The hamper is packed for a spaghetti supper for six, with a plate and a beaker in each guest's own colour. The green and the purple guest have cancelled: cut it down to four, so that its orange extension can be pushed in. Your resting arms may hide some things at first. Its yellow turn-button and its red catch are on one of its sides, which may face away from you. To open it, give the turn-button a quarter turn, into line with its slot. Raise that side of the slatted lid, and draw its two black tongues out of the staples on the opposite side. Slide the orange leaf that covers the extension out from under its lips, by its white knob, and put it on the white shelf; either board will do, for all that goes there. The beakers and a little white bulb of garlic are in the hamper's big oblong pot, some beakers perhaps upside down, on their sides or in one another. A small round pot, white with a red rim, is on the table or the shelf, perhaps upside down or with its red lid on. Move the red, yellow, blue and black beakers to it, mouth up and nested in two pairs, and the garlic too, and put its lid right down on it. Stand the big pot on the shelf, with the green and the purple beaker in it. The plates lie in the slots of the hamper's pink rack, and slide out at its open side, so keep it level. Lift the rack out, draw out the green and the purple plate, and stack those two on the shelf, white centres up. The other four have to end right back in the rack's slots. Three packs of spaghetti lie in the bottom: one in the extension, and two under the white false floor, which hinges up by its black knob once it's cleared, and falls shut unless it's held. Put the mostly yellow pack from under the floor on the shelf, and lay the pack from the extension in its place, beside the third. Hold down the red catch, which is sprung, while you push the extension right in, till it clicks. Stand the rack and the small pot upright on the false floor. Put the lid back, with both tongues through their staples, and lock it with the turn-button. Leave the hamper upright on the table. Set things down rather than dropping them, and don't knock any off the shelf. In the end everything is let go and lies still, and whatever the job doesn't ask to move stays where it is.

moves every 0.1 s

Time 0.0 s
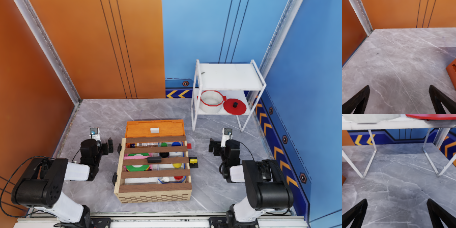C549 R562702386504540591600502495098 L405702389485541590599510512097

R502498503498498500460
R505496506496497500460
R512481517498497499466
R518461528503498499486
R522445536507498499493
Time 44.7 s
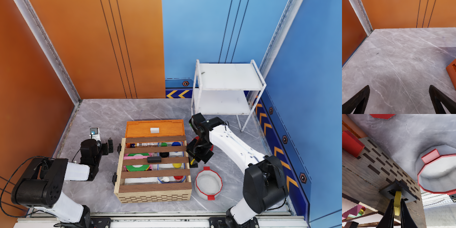C549 R521690349476597494578516440010 L405703389485541590599510512097

R499499501519431504500
R499499502519431504500
R499499502515449504500
R498499502511466503506
R498499502507481503500
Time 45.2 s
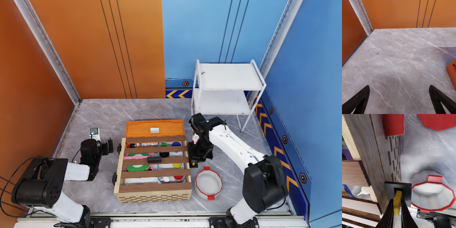C549 R522690349477597493597523497011 L405703389485541590599510512097

R498499502505489502500
R498499502504493502500
R497499502503495502500
R498499502503496502500
R498499502503498502500
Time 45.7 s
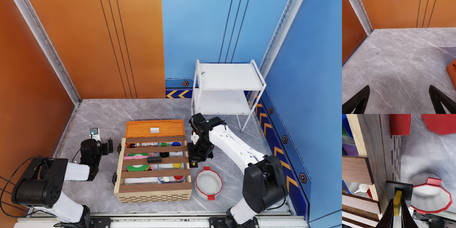C549 R522690349477597493597524504011 L405703389485541590599510512097

R498499502502498502500
hold
hold
R498499500
R498499500
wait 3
R499499501501499501514
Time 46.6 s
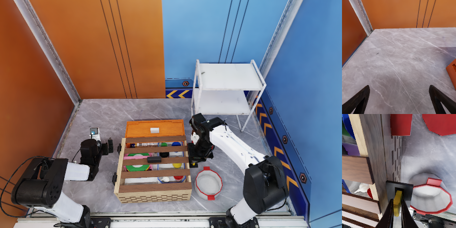C549 R522690349476597494597525506014 L405703389485541590599510512097

R499499501501499501509
hold
R501503499497505498500
R502504499497506498500
R503504499497506498500
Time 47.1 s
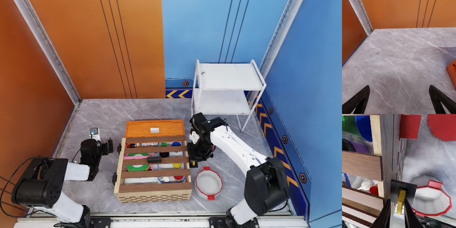C549 R521689349474596496596527510021 L405703389485541590599510512097

R503504499497505498500
R504495499501504499500
R505485500505503501500
R504471501511500504520
R504459502517497506520
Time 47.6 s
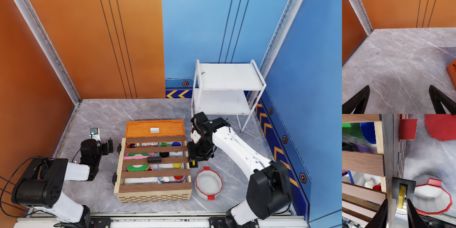C549 R521687349472596499596528507029 L405703389485541590599510512097

R495462501517489505511
R485469501515480504500
R478477503513476502500
R474480502512473502500
R474482502511473502500
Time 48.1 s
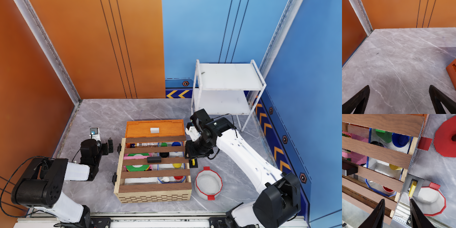C549 R516676349466594509590529531040 L405703389485541590599510512097

R473482503511474502500
R473482502511474502500
R472482501511473503500
R472483501511473503500
R472485502511473503500
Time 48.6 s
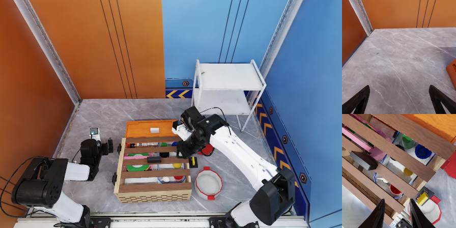C549 R507672349462592508577526559040 L405703389485541590599510512097

R472486502511473503500
R471487502511473504500
R471488502512473504500
R470489502512473504500
R469489503513473505500
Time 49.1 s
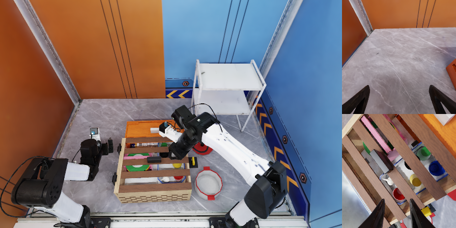C549 R499671348460591504556521580040 L405703389485541590599510512097

R467490504513473506500
R467491504513473506500
R467492504513473506500
R469493504513474506500
R471494504512476505500
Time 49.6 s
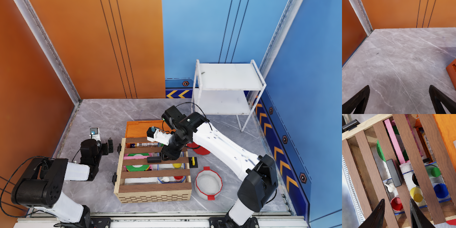C549 R490672348457590501530513595040 L405703389485541590599510512097

R473493504511478505500
R474493504510480506500
R479492503508485506500
R481492503507486505500
R481492503507487505500
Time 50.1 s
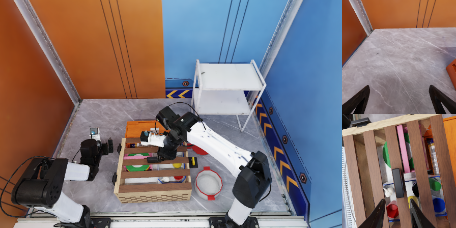C549 R485673348456590499513507599040 L405703389485541590599510512097

R482492503506489505500
R483493502506489505500
R482492502506489505500
R483492503506490505500
R483492502505491505500
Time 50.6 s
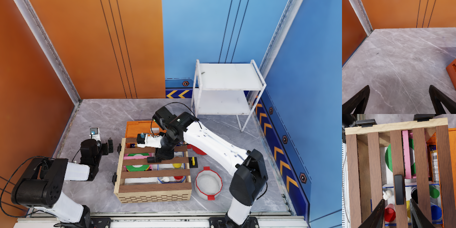C549 R482673348455589498503504600040 L405703389485541590599510512097

R484492502504493505500
R485492503503494504500
R487491503503495504500
R489492502503496504500
R491492501503496504500
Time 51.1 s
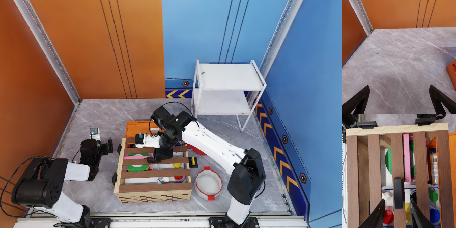C549 R480673348455589497501503600040 L405703389485541590599510512097

R491492501502496504500
R491492501502496504500
R491493501502497504500
R494496501502498503500
R496499501
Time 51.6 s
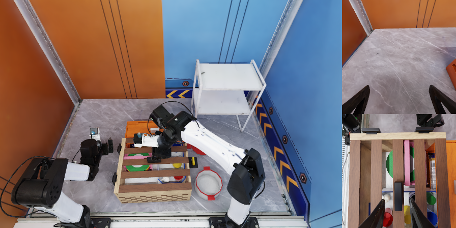C549 R478671348452588498498502600040 L405703389485541590599510512097

R499499501
hold
hold
hold
R496505503501500501500
R492510506503499503500
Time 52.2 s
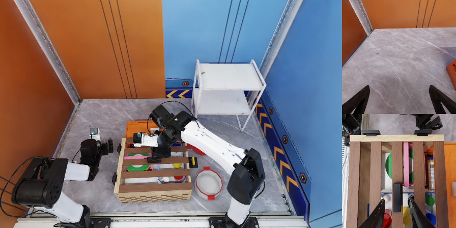C549 R477671349451587499497500600040 L405703389485541590599510512097

R493515505502499502500
R497521501
R499521499
R500520499
R501517498
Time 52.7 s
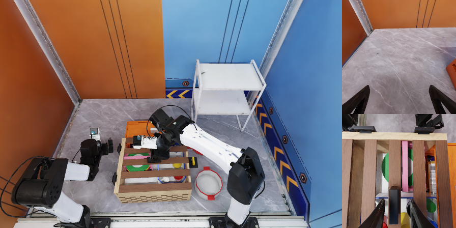C549 R476677350450586499497499600040 L405703389485541590599510512097

R501515498499500499500
R502511497
R502510497
R503513496
R504512496
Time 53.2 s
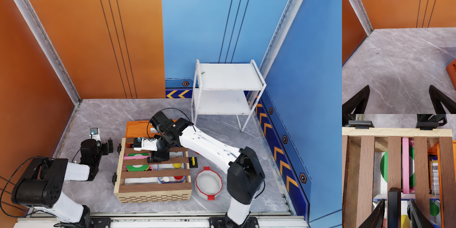C549 R476680350450587499497499600040 L405703389485541590599510512097

R505510495498500498500
R505509495498500498500
R505509495498500497500
R505508494498500497500
R505507495
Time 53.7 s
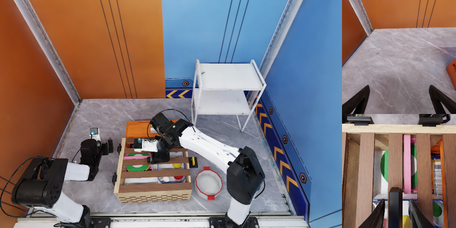C549 R476681350450587499496500600040 L405703389485541590599510512097

R505507495
R505507496
R505507496
R505506496
R504505497
R503503498
R502501499
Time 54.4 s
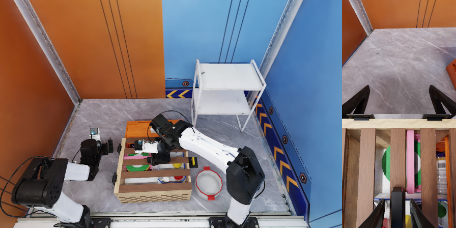C549 R477683348452588497496501600040 L405703389485541590599510512097

R502500500
hold
hold
R501499501500500500460
R501499501501500500460
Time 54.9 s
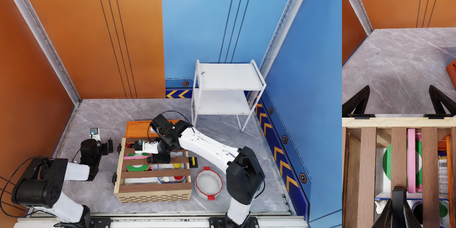C549 R477683348452588497496502600017 L405703389485541590599510512097

R501499501501500500483
R500499501500500501485
R500499501500500501485
R500499501500500500485
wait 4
R506496497499501493490
R512493494499501485490
R505483498500501486490
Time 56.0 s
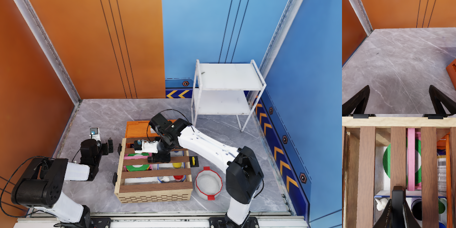C549 R478681348457590497496501600016 L405703389485541590599510512097

R497476501501500490490
R505479501501499494490
R513483501502498498490
R519484497500499499490
R523481493498500498490
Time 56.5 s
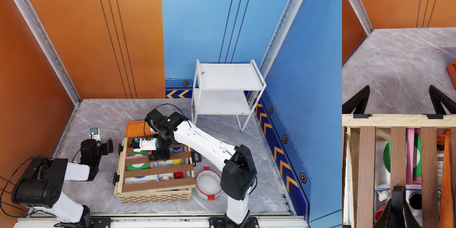C549 R480678349465594496495502600016 L405703389485541590599510512097

R516467496500501501490
R508455501503502504490
R514454506504509506490
R526460509505516506490
R540473511504521506490
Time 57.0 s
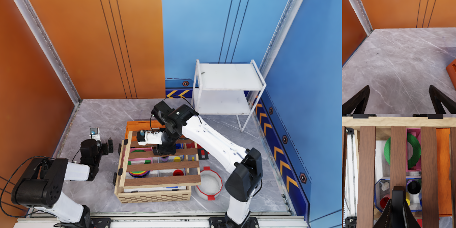C549 R487667350463593500503501600016 L405703389485541590599510512097

R545481513506524506490
R544489512505524506490
R540492513506523506490
R527491513506517505490
R527492512506516504490
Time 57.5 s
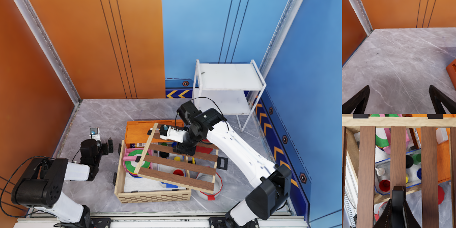C549 R506666351464593511529500596016 L405703389485541590599510512097

R530492511505517504490
R528494508505515504490
R533493509505517504490
R534493509506517504490
R527494509505514503490
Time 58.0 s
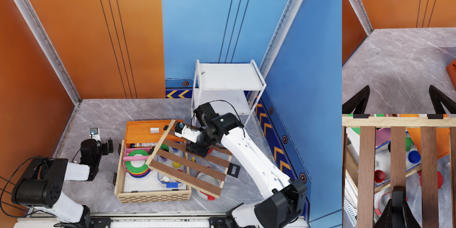C549 R520667351466592518547500588016 L405703389485541590599510512097

R530493511506515503490
R532493512506516503490
R527495510506514503490
R531493511506516503490
R533493511507517504490
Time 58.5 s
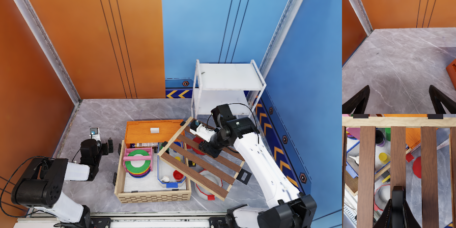C549 R533668352470592526562499578016 L405703389485541590599510512097

R527493511506514503490
R530493512506515503490
R531492513507515504490
R526493512506513503490
R530493512507514503490
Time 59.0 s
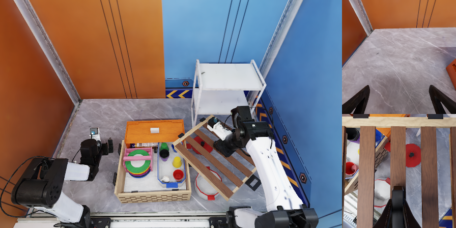C549 R547668354475591532577499563016 L405703389485541590599510512097

R530492513508514503490
R527492512507513503490
R530492516509513502490
R531492520511513502490
R530492521512512502490
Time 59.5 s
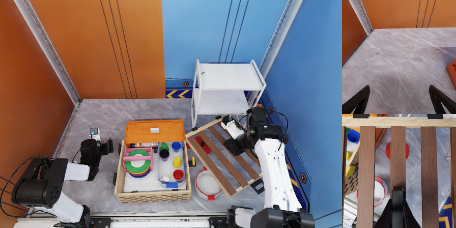C549 R559668355480590538588499548016 L405703389485541590599510512097

R534496522513513501490
R534499522513513500490
R531500521512512500490
R533505521512512500490
R533509521512512500490
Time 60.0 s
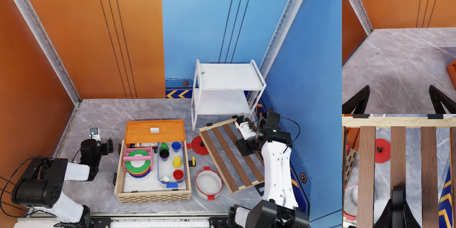C549 R574674358489588545596497529016 L405703389485541590599510512097

R533513520511512500490
R531517520511512500490
R530519521511511500490
R525515520510509500490
R525515520509509500490
